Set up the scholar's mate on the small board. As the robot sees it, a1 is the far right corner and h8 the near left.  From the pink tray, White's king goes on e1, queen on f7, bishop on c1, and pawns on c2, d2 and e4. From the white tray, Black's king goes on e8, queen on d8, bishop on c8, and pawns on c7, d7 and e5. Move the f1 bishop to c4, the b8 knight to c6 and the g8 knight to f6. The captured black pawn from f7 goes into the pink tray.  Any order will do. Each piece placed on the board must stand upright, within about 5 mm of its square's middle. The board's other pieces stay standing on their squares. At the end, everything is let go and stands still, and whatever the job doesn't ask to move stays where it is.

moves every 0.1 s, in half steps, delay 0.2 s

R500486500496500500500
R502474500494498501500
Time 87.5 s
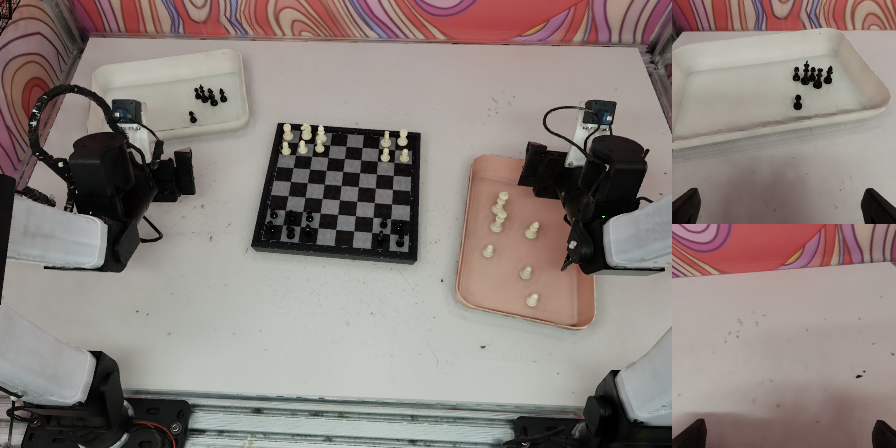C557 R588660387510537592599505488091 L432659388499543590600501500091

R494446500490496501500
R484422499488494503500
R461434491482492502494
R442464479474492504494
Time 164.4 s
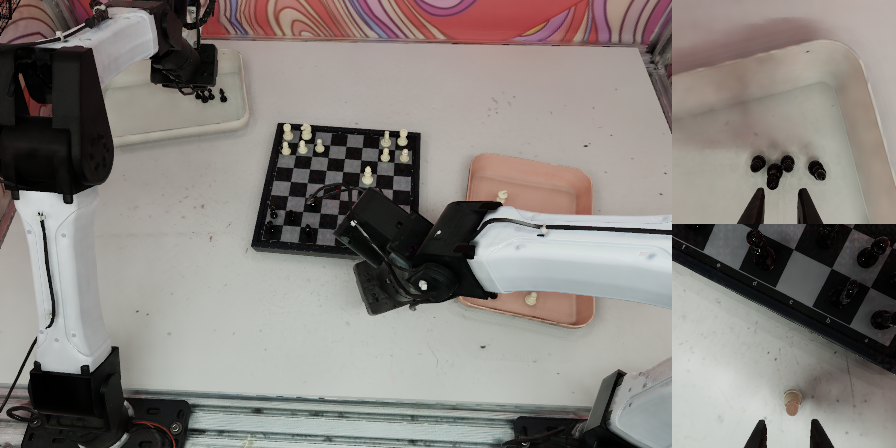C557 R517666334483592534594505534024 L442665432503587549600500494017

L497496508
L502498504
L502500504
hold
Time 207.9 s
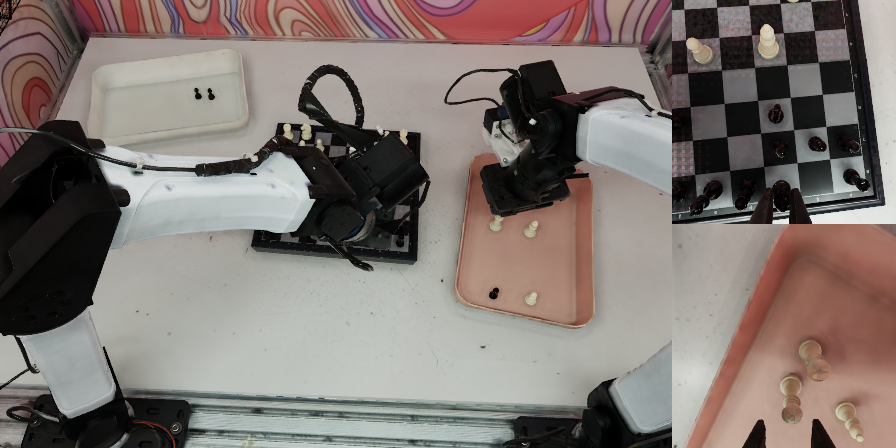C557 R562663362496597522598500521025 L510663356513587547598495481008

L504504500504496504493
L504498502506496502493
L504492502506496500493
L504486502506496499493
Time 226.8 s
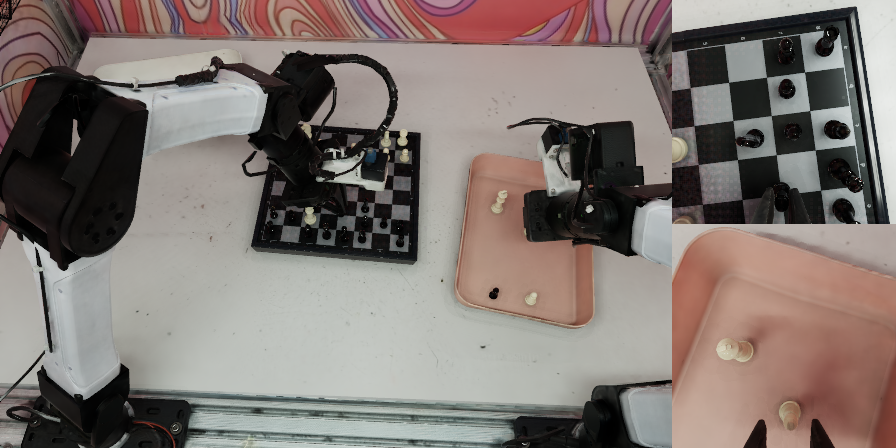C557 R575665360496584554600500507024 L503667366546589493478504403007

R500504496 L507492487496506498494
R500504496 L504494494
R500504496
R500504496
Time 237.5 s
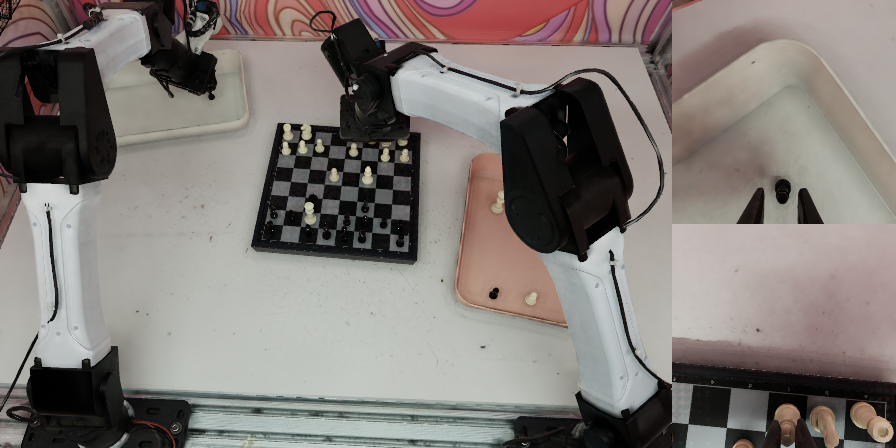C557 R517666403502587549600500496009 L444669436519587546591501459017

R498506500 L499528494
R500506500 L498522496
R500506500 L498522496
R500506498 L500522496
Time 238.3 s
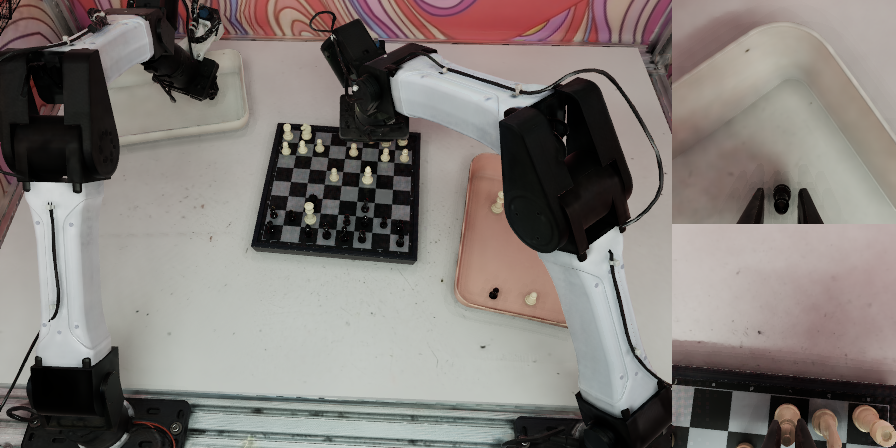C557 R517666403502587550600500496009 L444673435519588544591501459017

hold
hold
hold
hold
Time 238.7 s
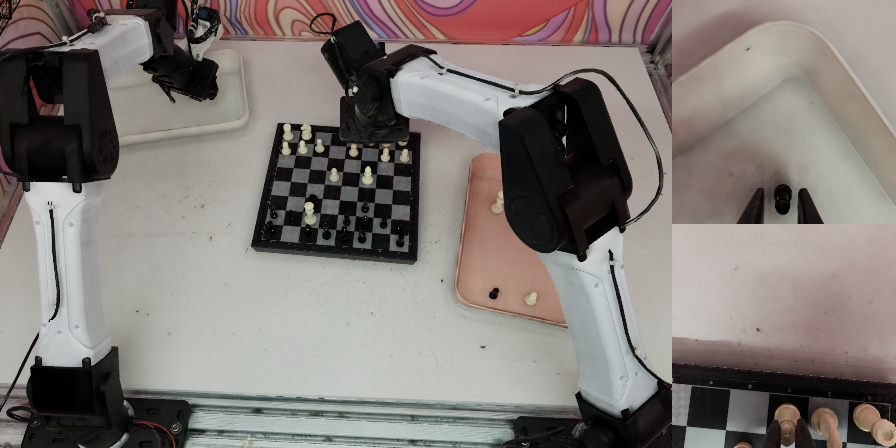C557 R517666403502587549600500496009 L444673435520588544591500459017

R500500500500500498514 L500502498500500502483
R500500500500500498511 L500502498500500502483
R500500500500500498509 L500502498500500500494
L500500498498498500494
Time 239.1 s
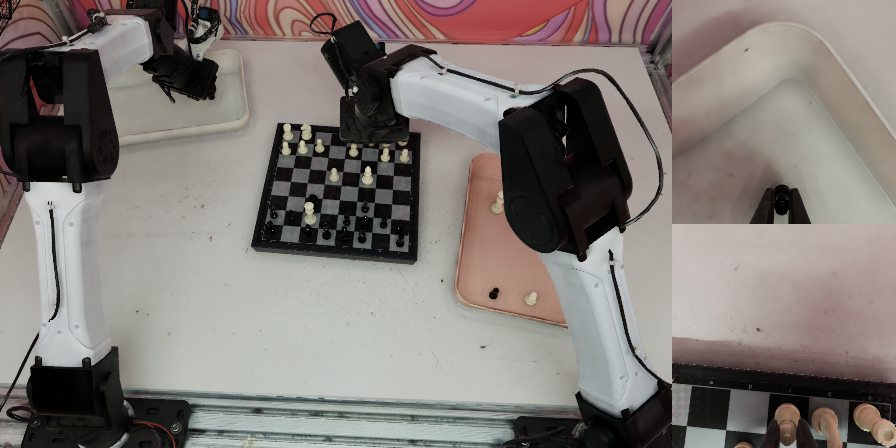C557 R517666403501587549600500496015 L444673436520588544591500458007

R500484500502500500500 L504488496500498500494
R500472500504500502500 L506474495502496500494
R500452500508500505500 L509452493506492500494
R500430500509500507500 L507432493508486499494
R502404500513500507500 L507406489512480499494
R502378500517500509500 L513380489516478497494
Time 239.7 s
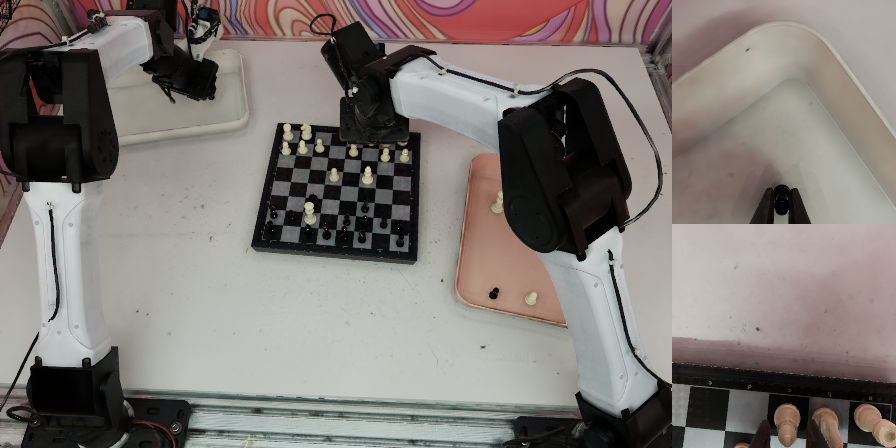C557 R517667403502587549600500496020 L444673435520587544591500459007

R523376488517498509500 L526370482516476495494
R542386477517496507500 L534372477515474493494
R563414463514492503500 L543400461509474493494
R569440462514490501500 L549428446504472494494
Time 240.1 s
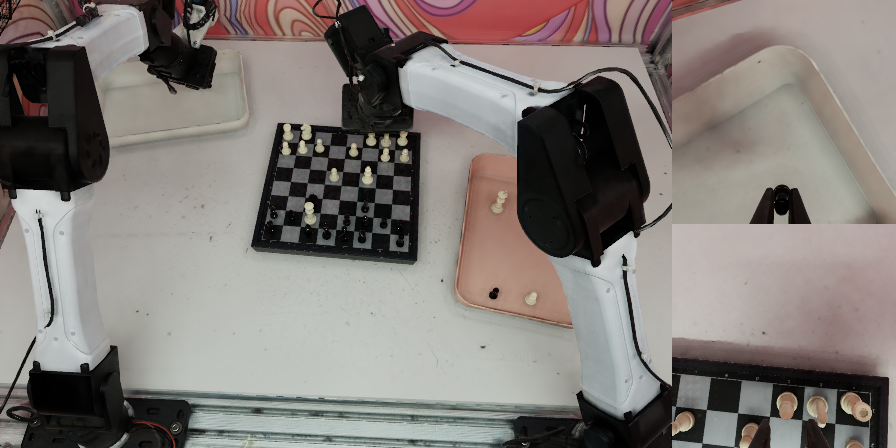C557 R518658401499585552600503497020 L446662433516585550595501467007

R573456468516490503500 L553454436500472494494
R569458472516488503500 L553462436502470494494
R562454473520488506500 L553460444507470493494
R560450475522486506500 L552456448511468493494
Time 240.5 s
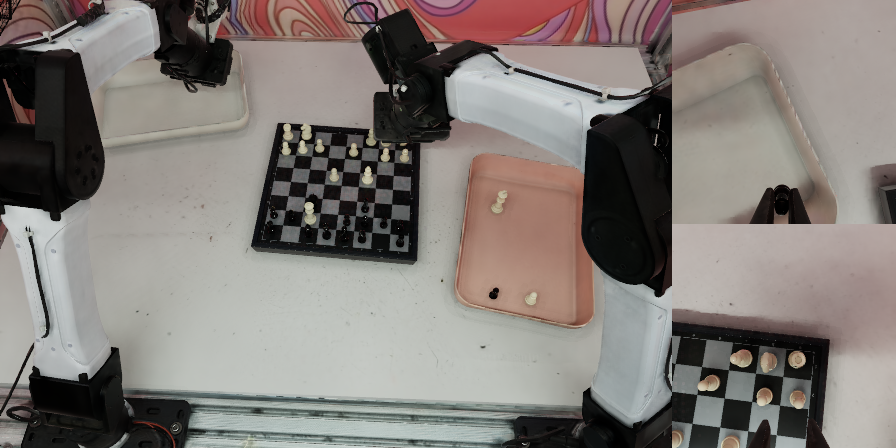C557 R529654392499585553600501499020 L454655424514586550597498476007

R560452473520486506500 L552454450513468493494
R560454475520486504500 L552454450513466493494
R560458473520486504506 L550456450511466493494
R561462469520484504506 L548460450511466493494
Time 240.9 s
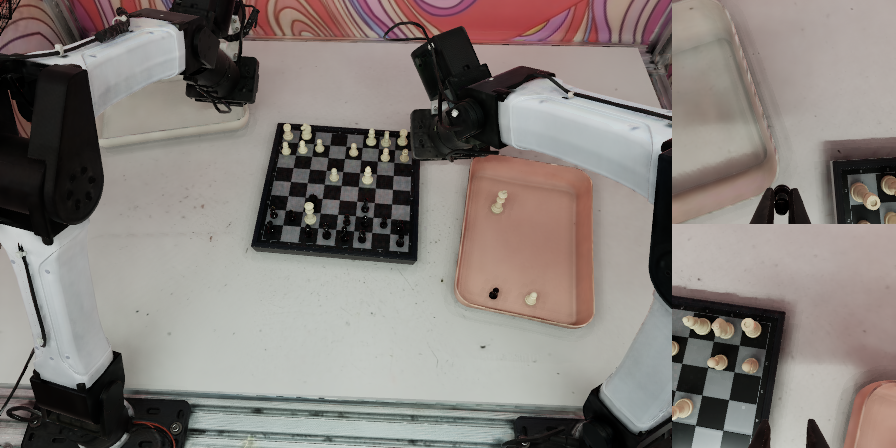C557 R541653385497583555600501503020 L464655413510586550599496486007

R563464469518484503500 L546462448511466493494
R561464471518484503500 L545464446509464493494
R556476473516484501500 L545466446509464493494
R555490470514484501500 L543468443508464495494
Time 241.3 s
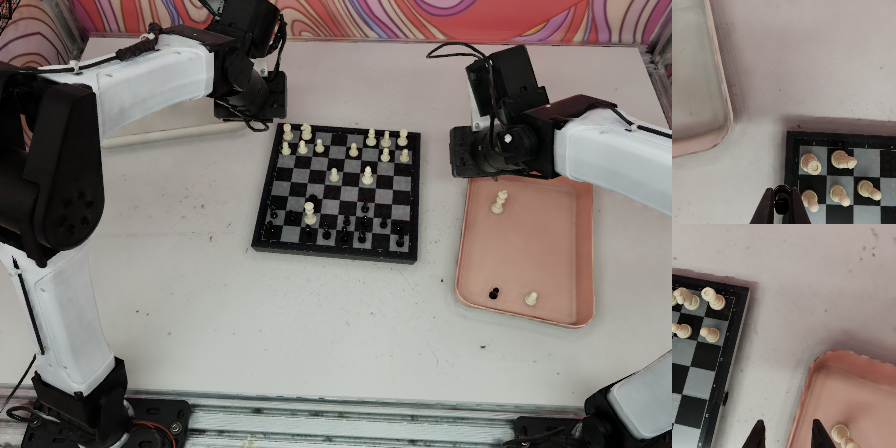C557 R552652377495582557600501507025 L475655404507586551600494497007

R542514475506482499500 L540476435504464496494
R534530483502482498500 L536480433504464496494
R514536495498484498500 L534486433502464498494
R506540502496486500500 L530492432502464498494
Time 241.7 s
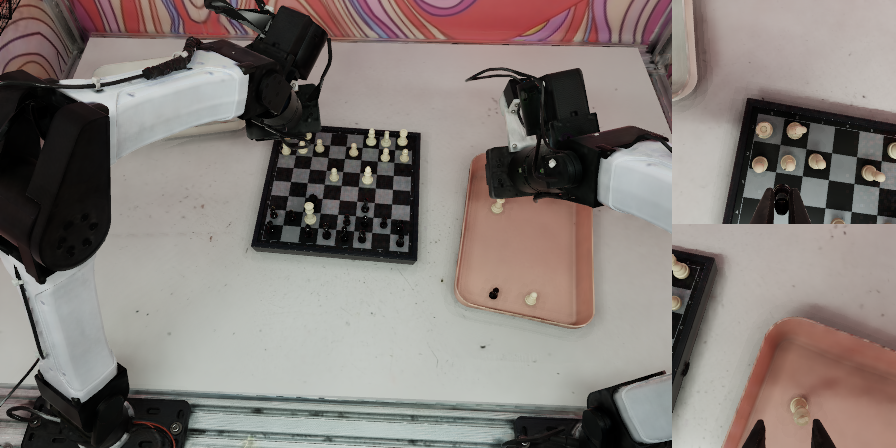C557 R563656371494582557599500511025 L486654395504585553599491508007

R497524508500488500500 L529500436500464502494
R497510508504492502500 L527510442500466504494
R497494508506494502500 L511508463500470506494
R499488510508496503500 L504520474497472508494
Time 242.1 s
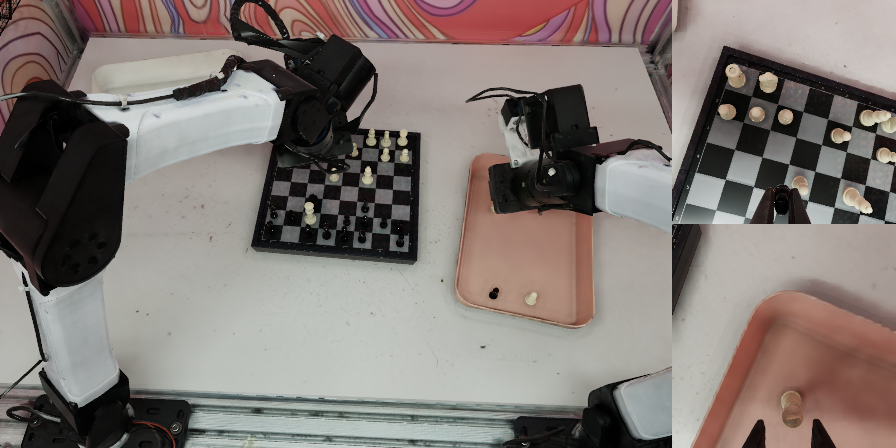C557 R564663370492585552599499516025 L495655384500586552597489519007

R499488508506496502500 L498522482497474510494
R501488508506496502500 L499524482497478512494
R500490506506498502500 L502520480499482512494
R500492504 L497514484499486512494
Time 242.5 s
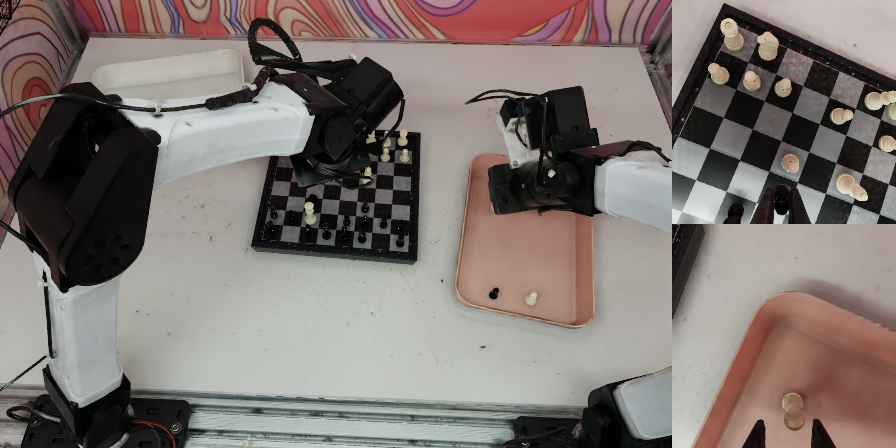C557 R564663370491584553599500517025 L498660380494587549595490530007

R498492502 L491510491501488512494
R500494500 L488508495501490512494
R500494500 L488508497501492512494
R500494500 L490508495501492512494
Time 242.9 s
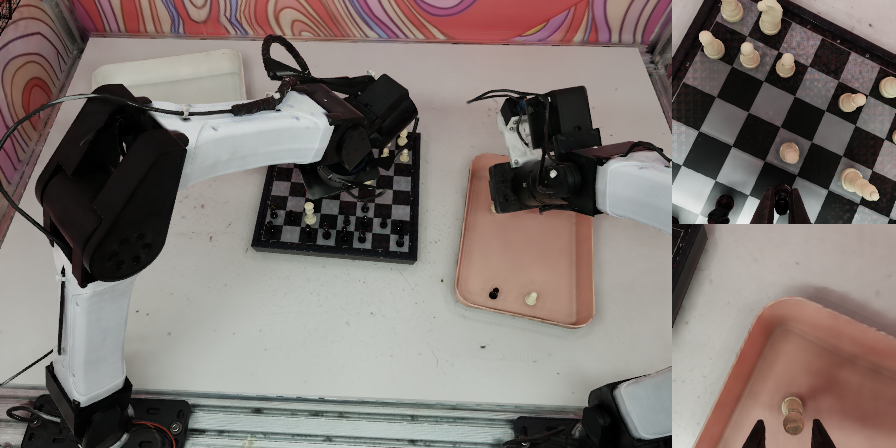C557 R564662371490584554598500518025 L500664378490588546594493534007

L492506495501494512494
L492504495501494512494
L490498495501494512494
L488494495503496512494
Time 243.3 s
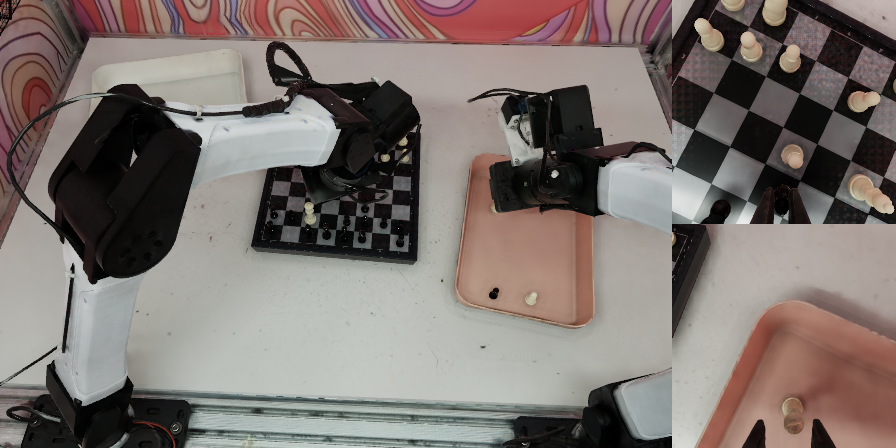C557 R564662371490583555598500518025 L500667378488589545593494536007

L488492495503496510494
L488490495503496510494
L488492495503496510494
L488492495503496510494
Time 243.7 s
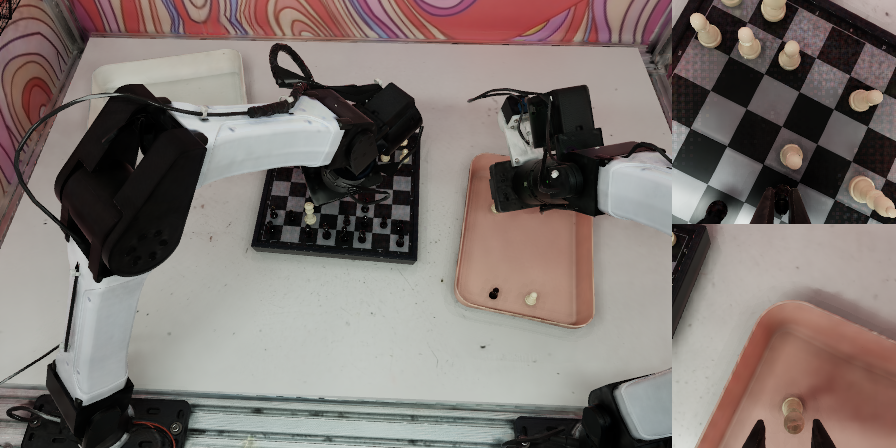C557 R564662371490583555598500518025 L500668378488589544593495536007

L490492497501498508494
L492496499501498506494
L492498499
L494502500
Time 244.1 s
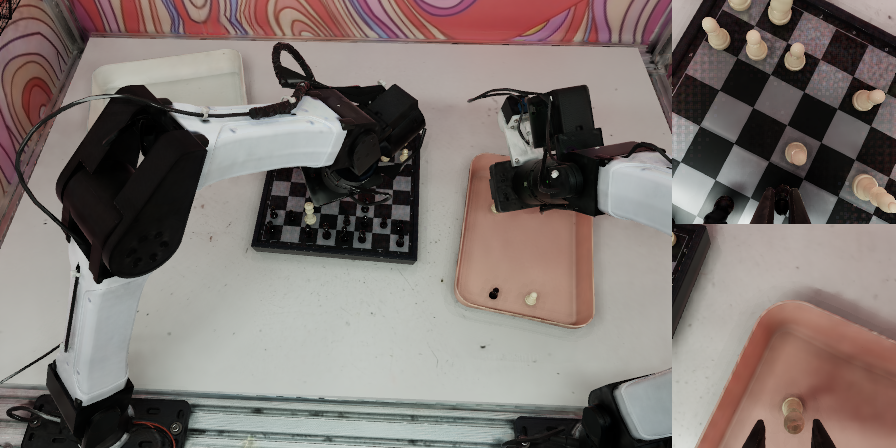C557 R564662371490583555598500518025 L500667377485588545593497537007

hold
hold
hold
R504504498 L502508498
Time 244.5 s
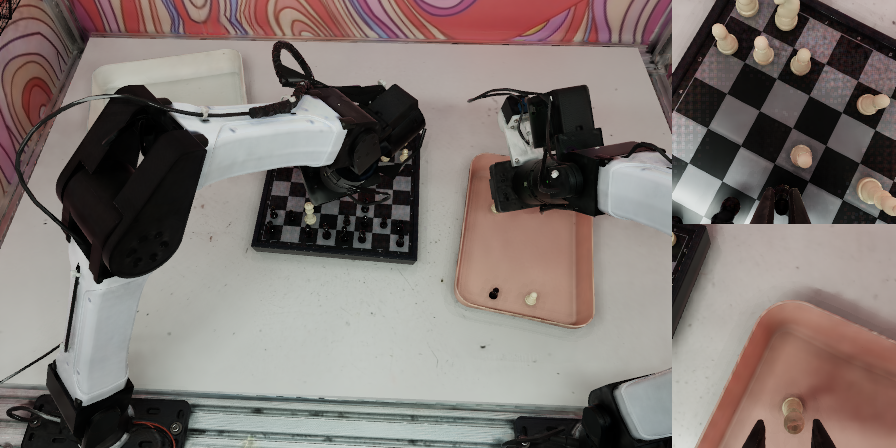C557 R564662371490583555598500518025 L499666377483587546593498538007

R508508501498500498500 L502512496498500502494
R508516501496500498500 L502516496
R506522502494500498500 L502514496
R504530502492498497500 L502506498
R502538500490498497500
R502536502490498497500
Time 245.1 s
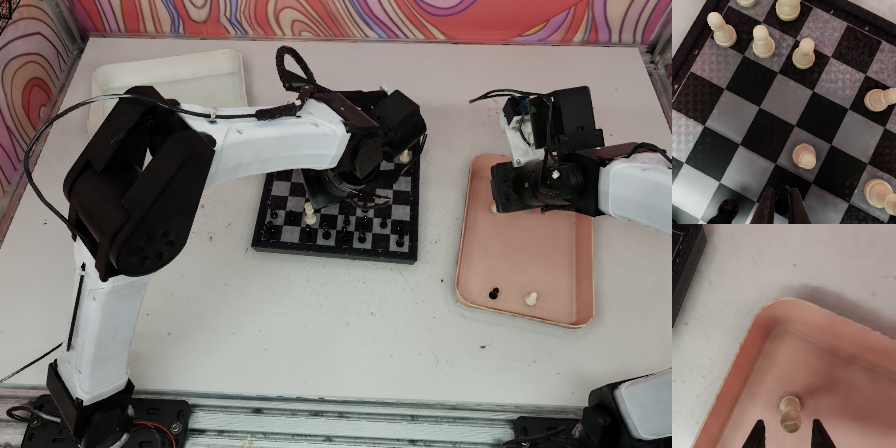C557 R564662371490583554599500517025 L499668377482588545593500538007

R502532504492500497500
R502528504494500498500
R502526504494500500500
R502526504
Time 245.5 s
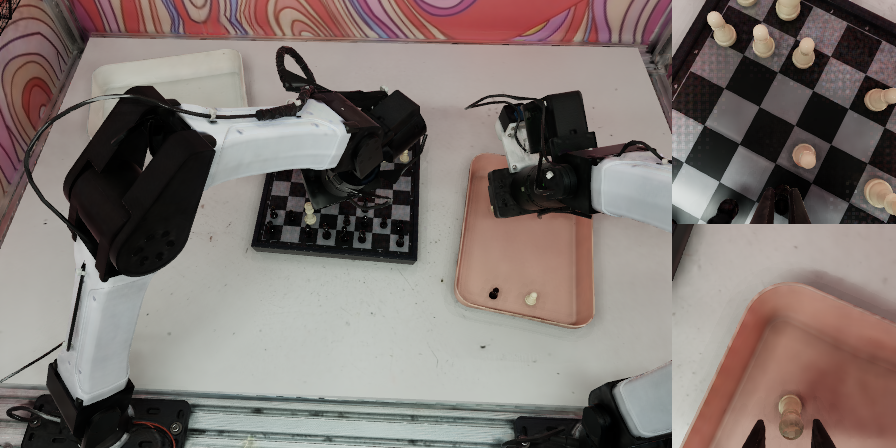C557 R565666370491586551599500517025 L499668377482588545593500538007

R502526504494500500500
R502522504
R502518502
R502514504
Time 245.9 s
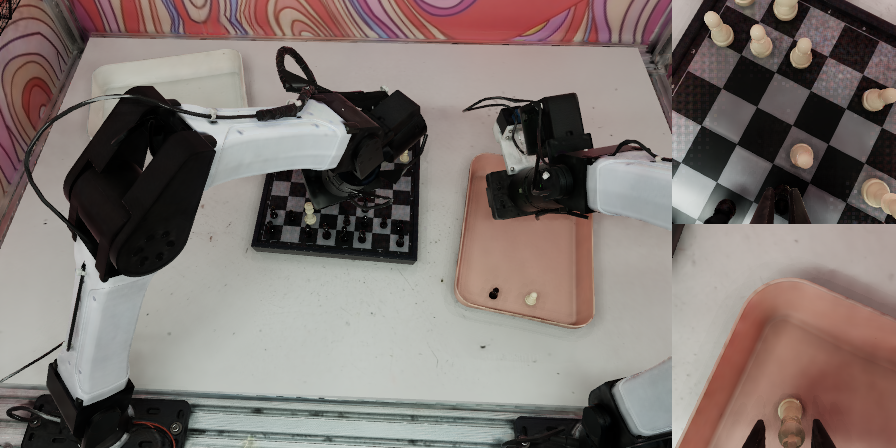C557 R565668370491586550599500517025 L499668377482588545593500538007

R502512504
R502512504
R502510504
R500504504
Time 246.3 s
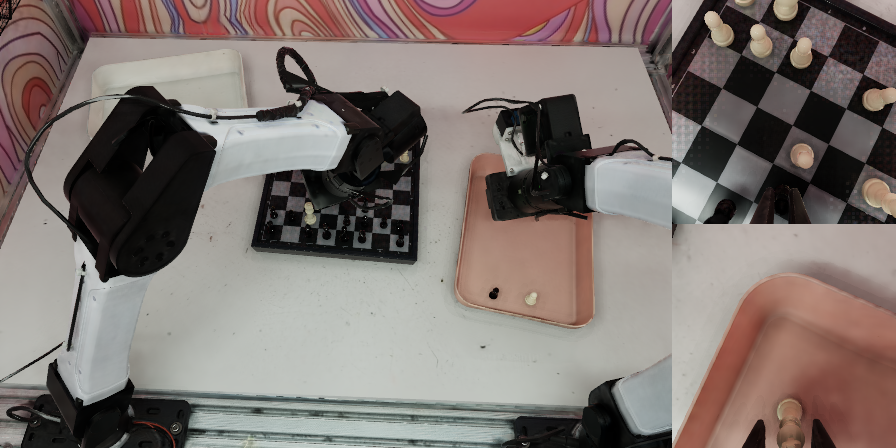C557 R565669370492587549599500517025 L499668377482587545593500538007

R498498504
R498496504
R498496504
R498496504
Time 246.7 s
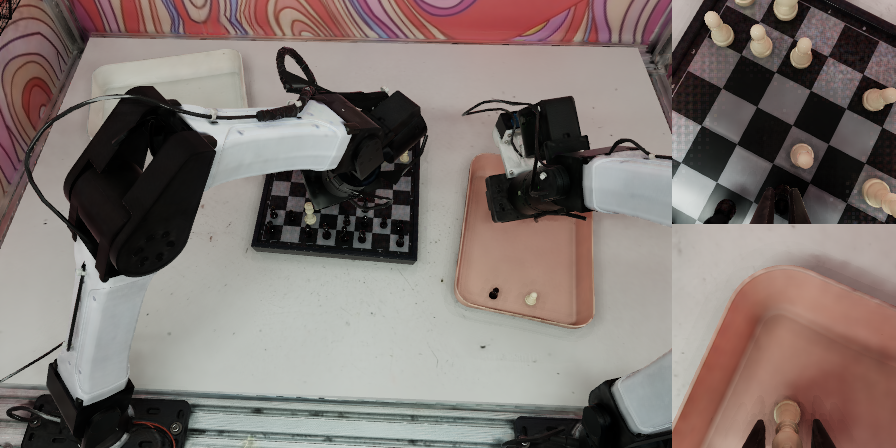C557 R565671370492588548599500517025 L499668377482587545593500538007

R498496504
R500498502
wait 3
R500502498500500498482 L500502500498500500514
R500502498500500498482 L500502500498500500511
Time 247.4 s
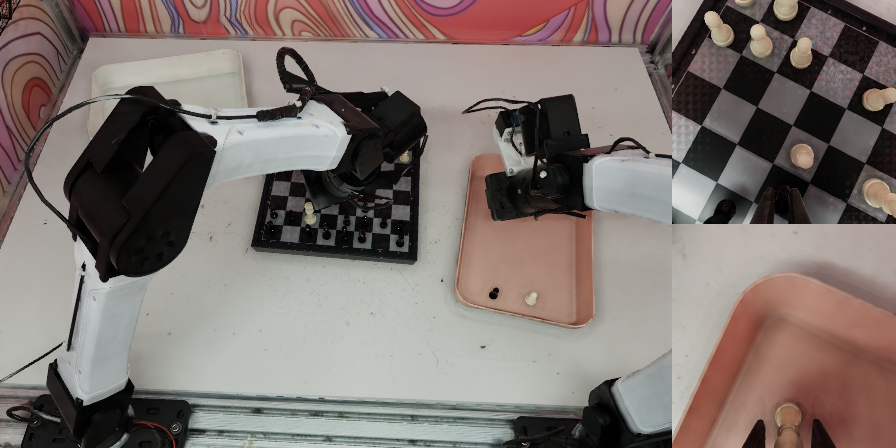C557 R565670371491587548598500517025 L499668377482587545593500538007

R500502498500500500492 L500500500498500500508
R500500498
R500490498502500500500 L502486500500500498500
R500482498504498500500 L504474500502500496500
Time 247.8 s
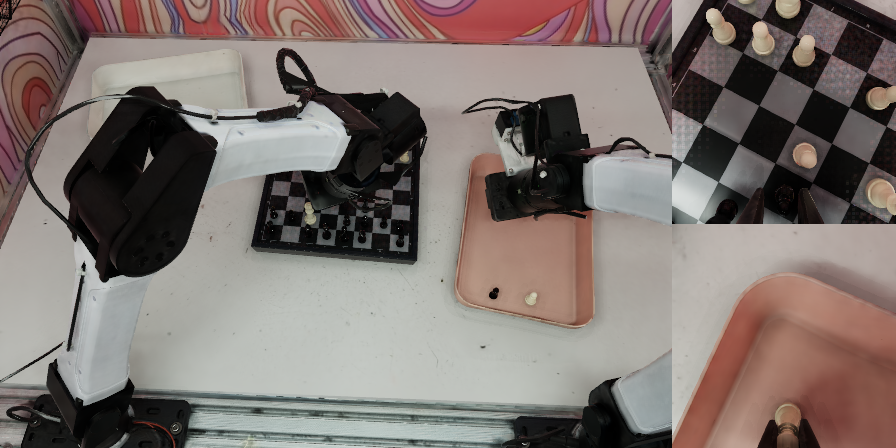C557 R565670371491587548598500517012 L499669377482588545593500538017

R496464498510498501490 L504454502507502493500
R494446498514496501490 L504434504509502489500
R486426501514494503504 L502416504515516489500
R480422500510494503500 L500408504521530492500
R461430509504492502500 L492412503522542498500
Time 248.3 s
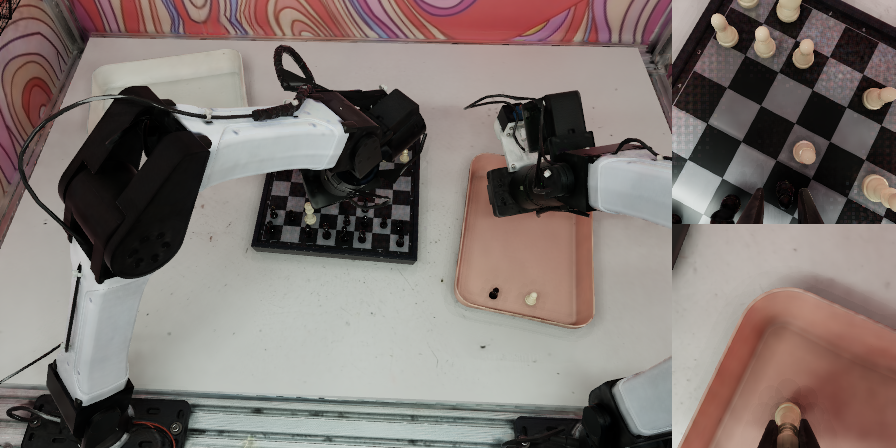C557 R565666372491585552598500518012 L499666376483587546593498537017

R445436515502492502490 L489414509524548500500
R432456520500492500490 L483422513524552502500
R432482522496496500504 L475426512524554500500
R432504522492498499500 L467438511526554500505
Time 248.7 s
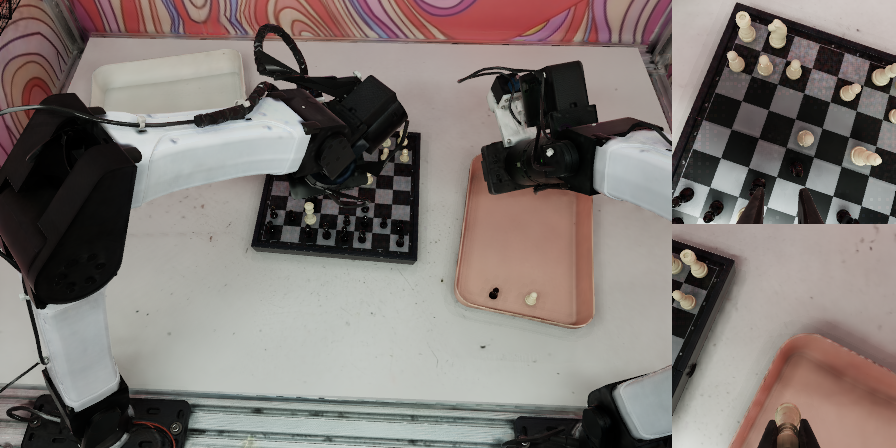C557 R558654376486581557597500523012 L495656374493584554598496520017

R434510525492500499500 L467446509526556498505
R433502531494500500490 L469456509528560496509
R433496535 L471458510529560494506
R433496535498500500504 L473458510531562493509
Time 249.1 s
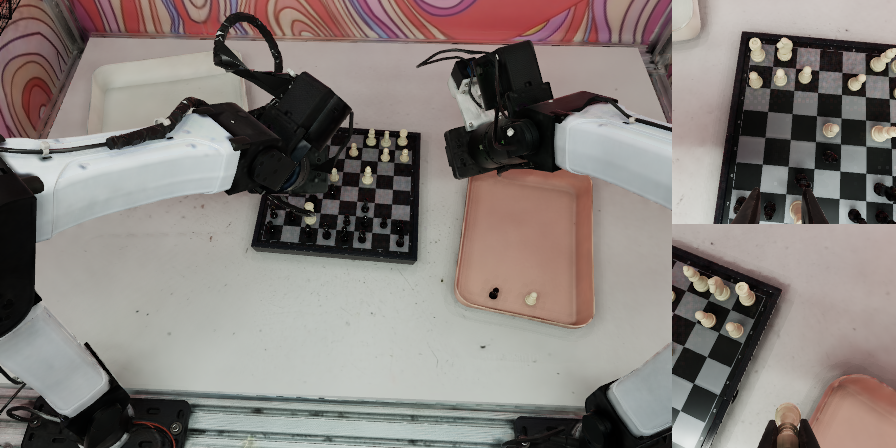C557 R546654381483582554596501528012 L485652372504581559600498496023

R433498531 L479456510531564491506
R433500529496500498500 L479454510531566489509
R431500530496500498490 L479454510533566487506
R431500530496500498490 L479454506533568487509
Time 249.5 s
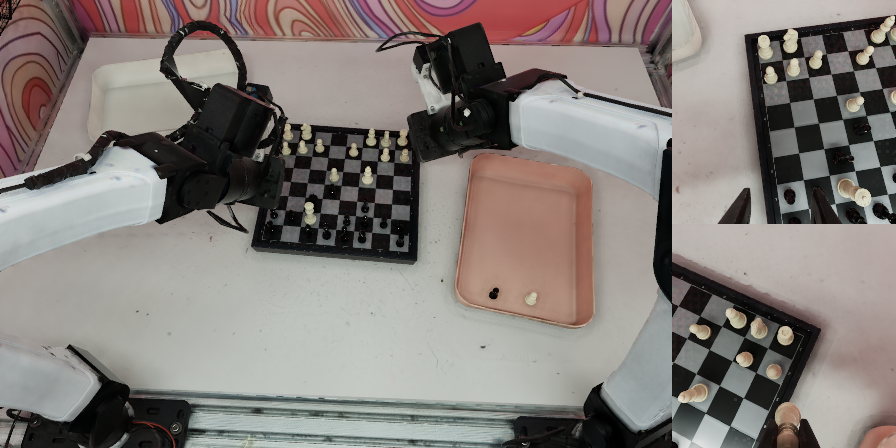C557 R534653388481582554595501531012 L475652370519578560596498472033

R433500529496500500504 L482452502533570487506
R433502529494500498500 L482452501533570487505
R433502529494500498500 L480454496533572485500
R433506529494498498490 L479458492531572485500
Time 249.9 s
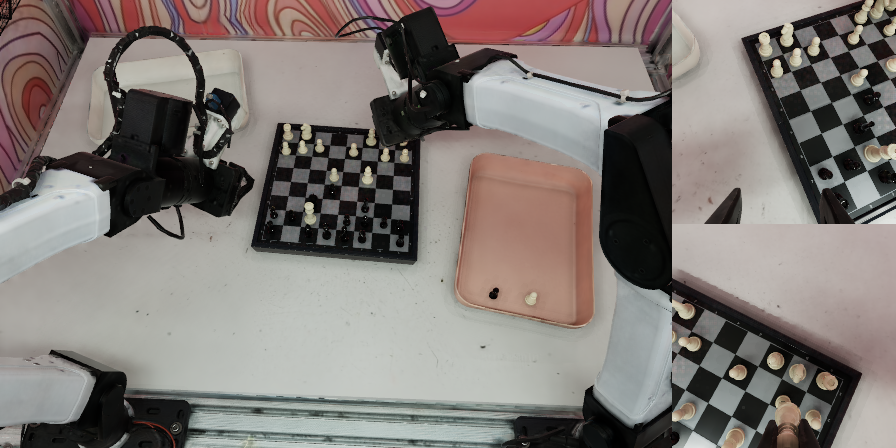C557 R522653395479582554594502534012 L465652370536574557587496450043

R438512523494498498490 L479462486529572484500
R459514509492500495504 L497466484525560488500
R467522505492502495500 L501466486523556488500
R474526502491502493500 L499460492523550488500
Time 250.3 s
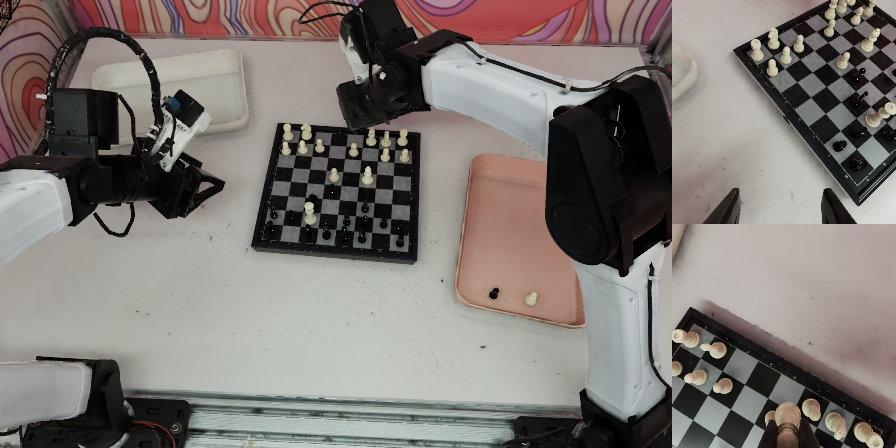C557 R510653402477582553593502537012 L456651369554567551572495431044

R473530506491502493490 L490462497523546488500
R478528502493502493490 L492466497521538490500
R486528495493502493504 L499468494519536490500
R493524491492502495500 L500468494517532489500
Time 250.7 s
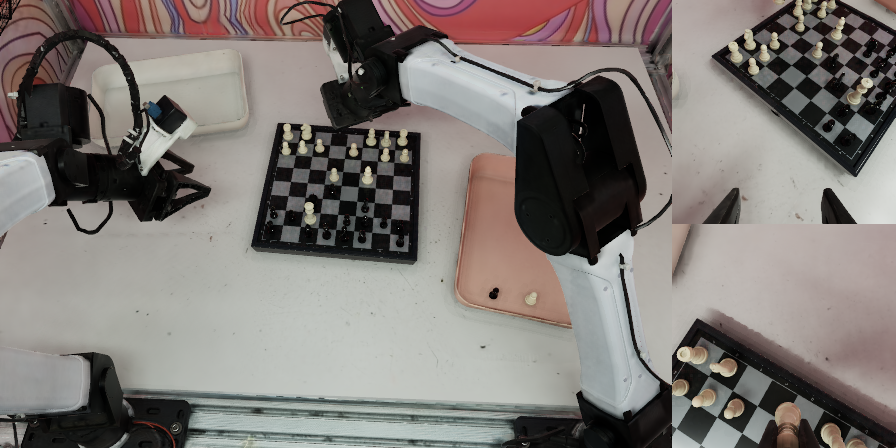C557 R505656405477583551592502538012 L453650367565564542558495418044

R495520494492502495500 L498470498515526489500
R494520496494502496490 L498472498515524489500
R495522494494502496490 L498472498513522489500
R495524492494502496504 L496472500513520489500
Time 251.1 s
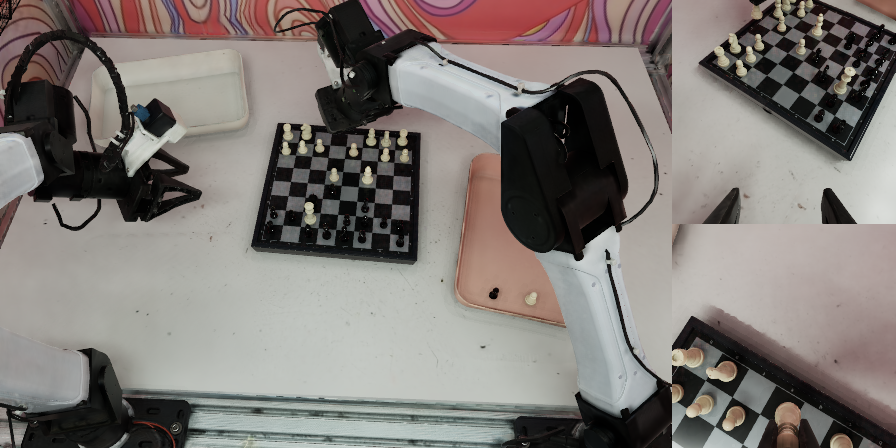C557 R504660405478585549592501539012 L451650366570562536548496412044

R495518492494502496500 L498472502513518489500
R495512494496502498500 L504472502511514489500
R495504492496502498490 L508474503511510491500
R495502492 L507472507511508491500
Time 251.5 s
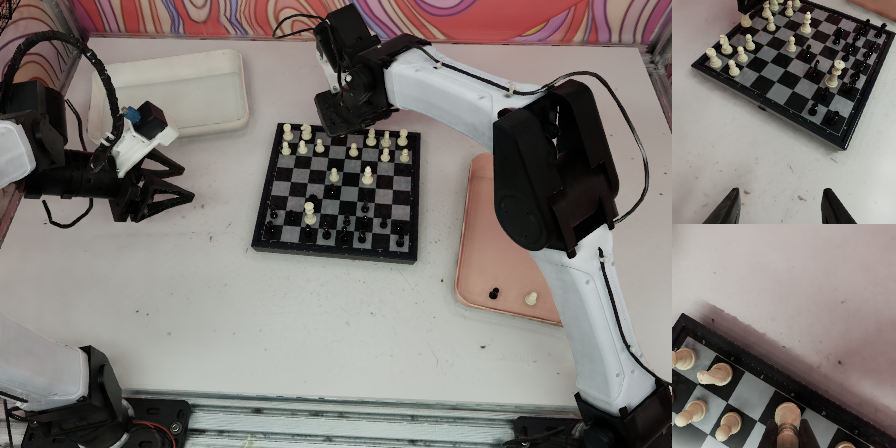C557 R504663406479586547592501539012 L449650365573560531542496409044

R497502492496502498504 L507472509511506491500
R497504492 L507472509511506491500
R497508490 L505478508509504493500
R499506494498502498490 L504486504504502494500
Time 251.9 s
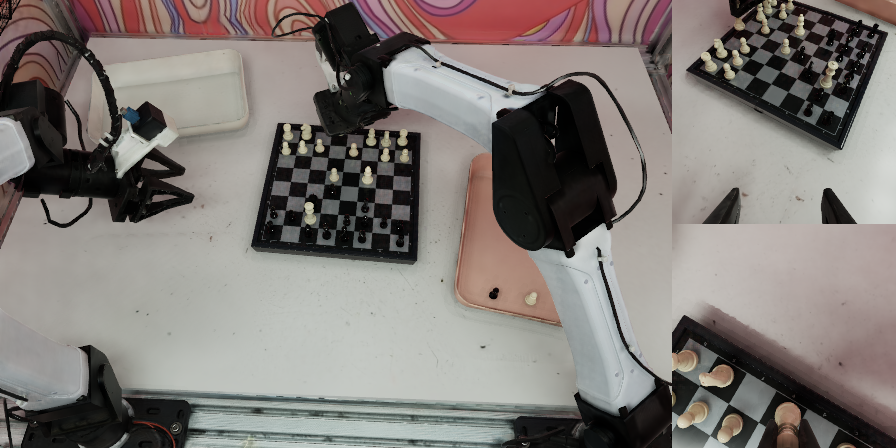C557 R503662406479586547592501539012 L450649365575559530539497408044

R502504496 L502494502
R504500500500502498504
R504500500
hold
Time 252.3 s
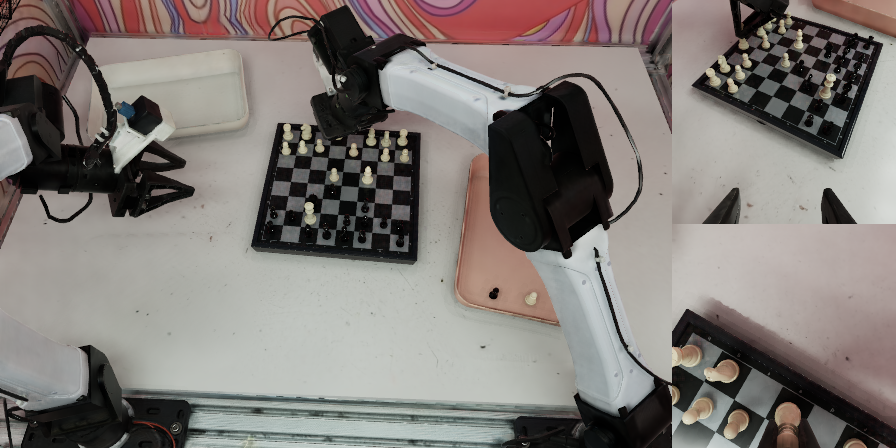C557 R503663405480587546592501538012 L450646366577556531538499407044

R500500502500500500490
hold
R500498502500500500504
R500504500
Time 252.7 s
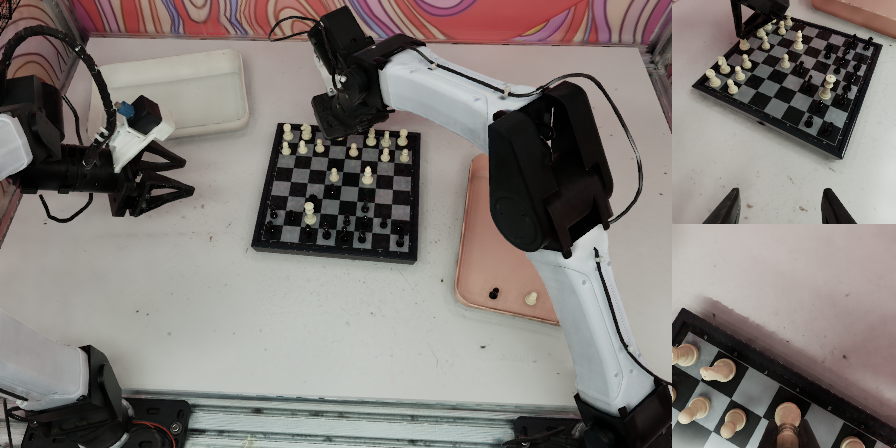C557 R503663404481587546593500538012 L450646366577556531538499407044

R498508500
R498512500498500500490
R500516500
R500514500498500500504
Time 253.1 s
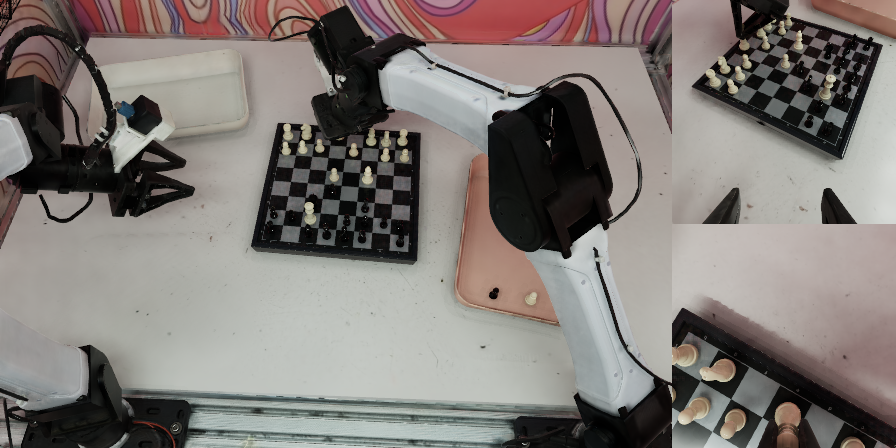C557 R503664405481587546593500538012 L450646366577556531538499407044

R498508500
R498502502
R498502500500500500490
R498502500500500500514
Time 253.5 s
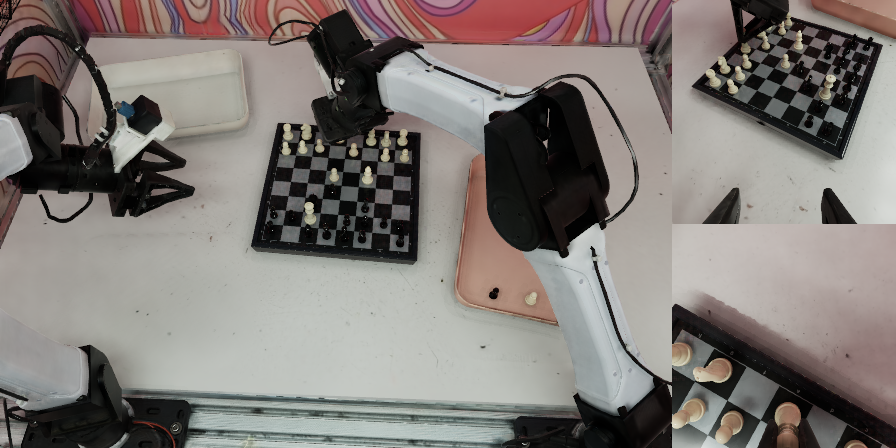C557 R503665404482587545593500538012 L450646366577556531538499407044

R498502502500500500513
R498500502500500500510
hold
R500484500504498502500
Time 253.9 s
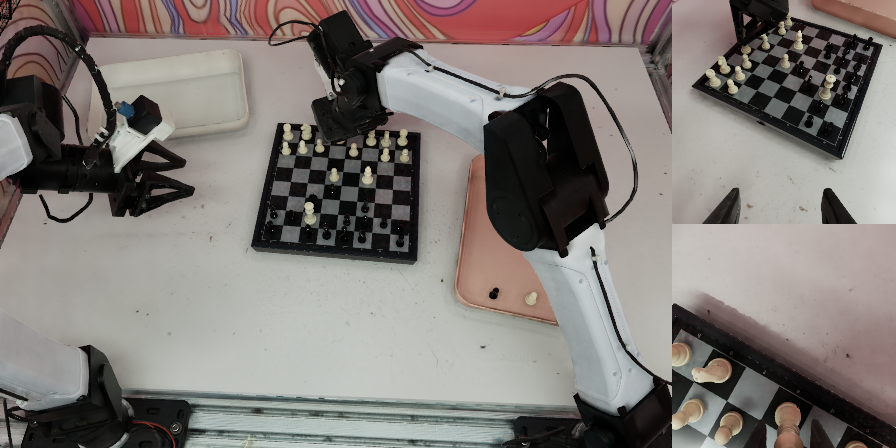C557 R503666404482587545593500537024 L450646366577556531538499407044

R500472498
R500450498508498505500
R500428498511498507500
R500402498513498509500
R500376498517498511500
R509368487515502511500
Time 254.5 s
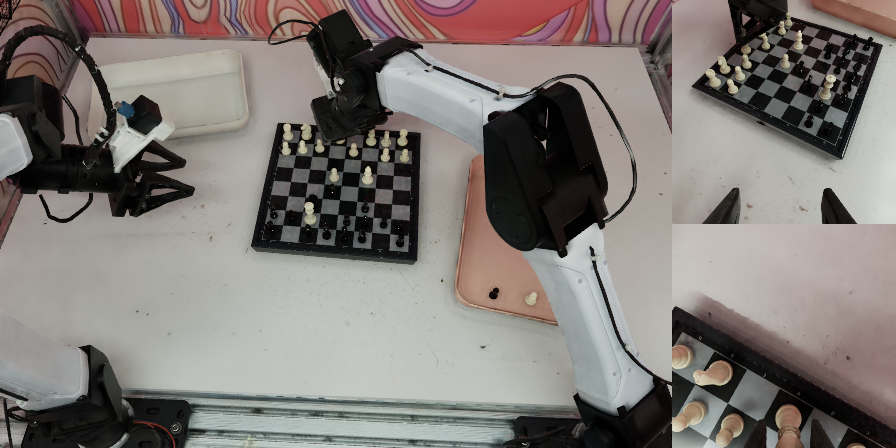C557 R503664405482587546593500537024 L450646366577556531538499407044

R518370479511504509500
R537398463507508507500
R554428448504512504500
R568456433502514504500
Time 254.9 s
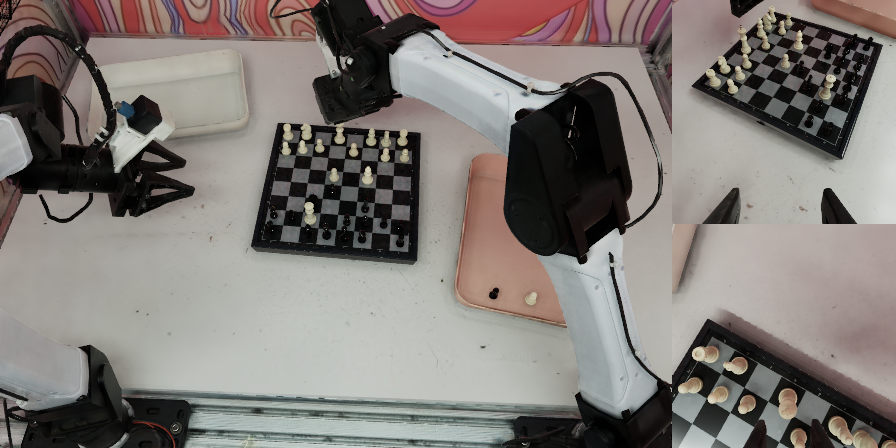C557 R504652403479584550593502537024 L450646366577556531538499407044

R567466437502514504500
R563466445505514506500
R558462451509514509500
R560462451509514509500
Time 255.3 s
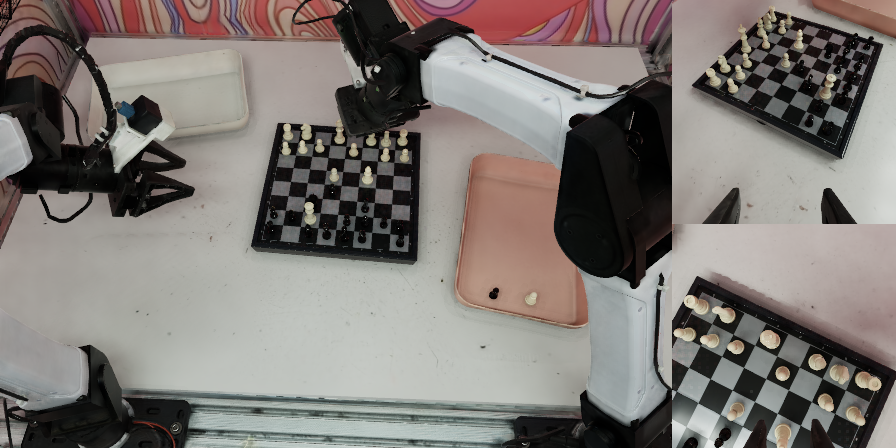C557 R513649391483587547595501532024 L450646366577556531538499408044

R560462451509514509500
R562464453509516509500
R566470451509516509500
R568474449507516507500
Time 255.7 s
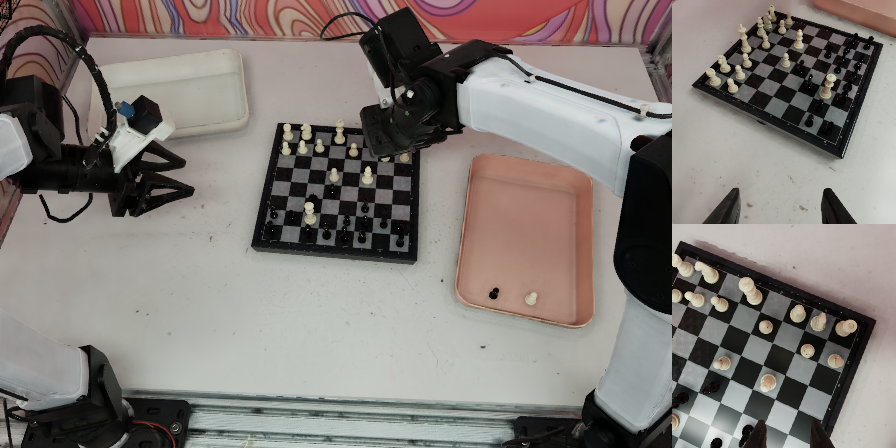C557 R521648381485587547596503527024 L450646366577556531538499408044

R566476449507516507500
R566476449505516506500
R567480445505516506500
R569484444503516506500
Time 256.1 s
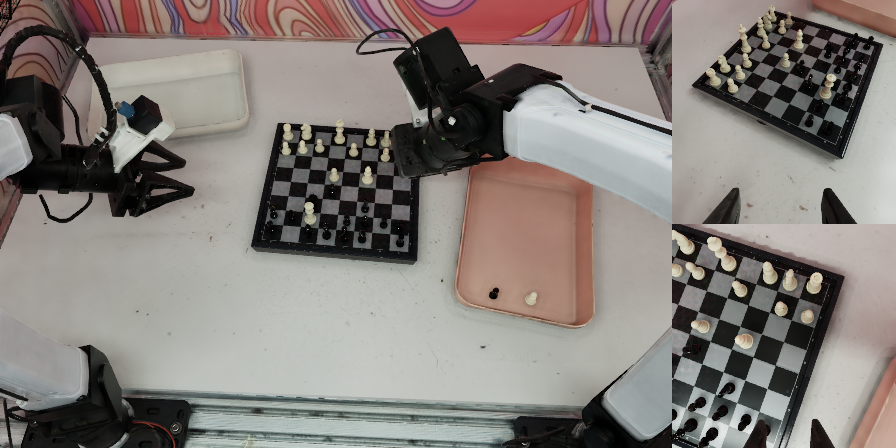C557 R531646371486587548598504521024 L450646366577556531538499408044

R569488440504516504500
R569492438502516504500
R572494436500516502500
R574498434498516502500
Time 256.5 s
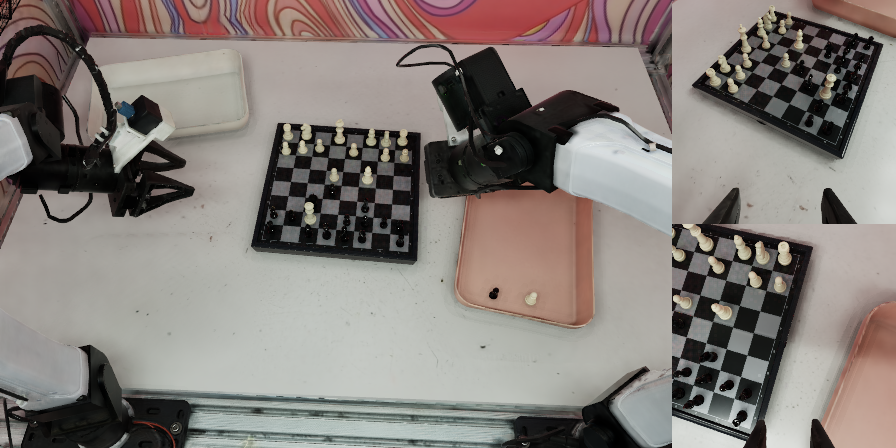C557 R540645362487586550599507514024 L450646366577556531538499408044

R574500432496516502500
R572504430496514500495
R570506428494514500495
R570508426494514500500
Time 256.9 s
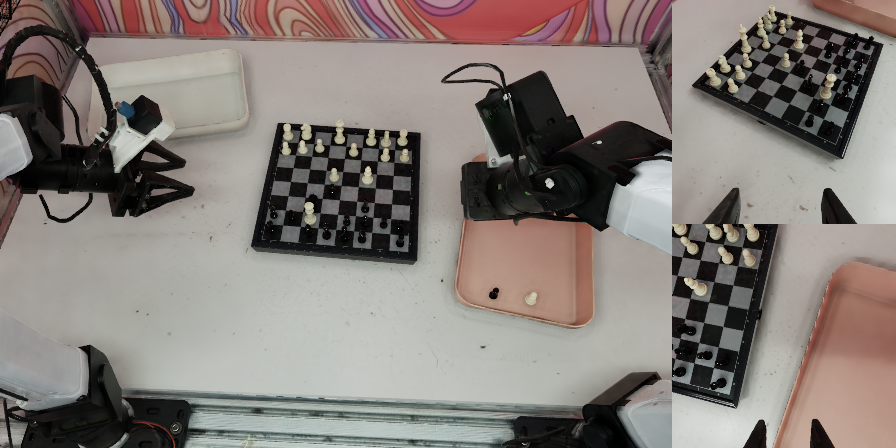C557 R549643353489585551599508507023 L450646366577556531538499408044

R572510426494514501500
R568524425494514501500
R562538427492512501500
R549562436488510501500
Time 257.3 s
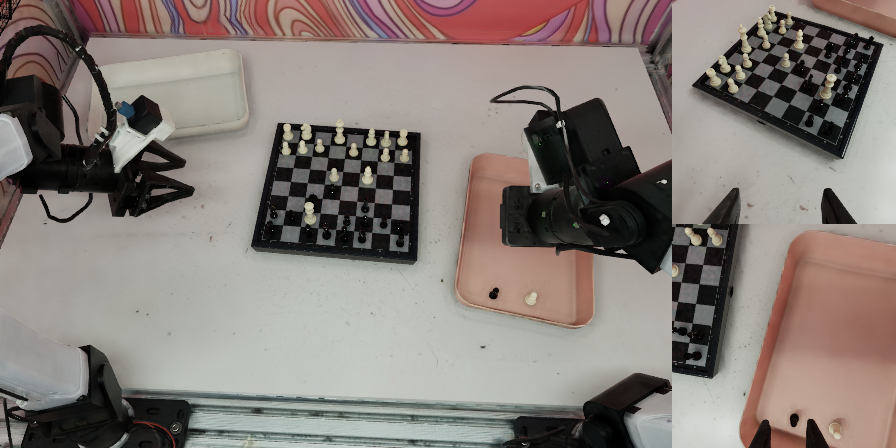C557 R560642343492585552600509500020 L450646366577556531538499408044

R538574449486508501500
R523560466488504501500
R512554479488504501500
R505544490490504501500
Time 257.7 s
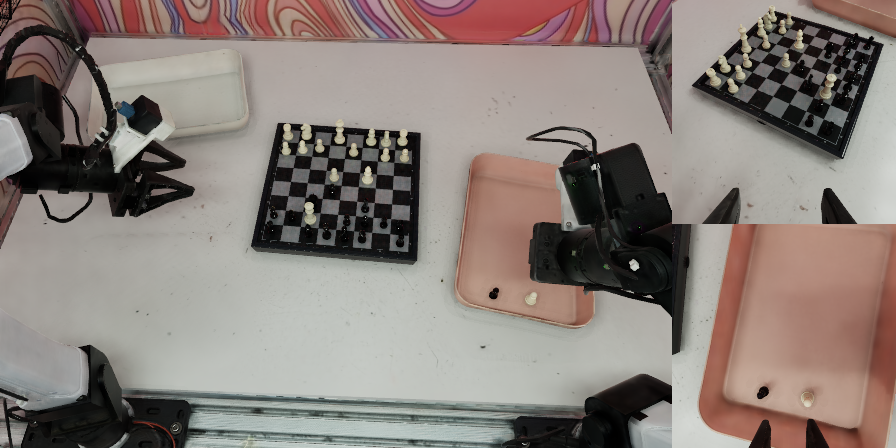C557 R568650334496588548599509492020 L450646366577556531538499408044

R505548492490504499500
R504544494490506501500
R502538496494504501500
R502530500496504502500
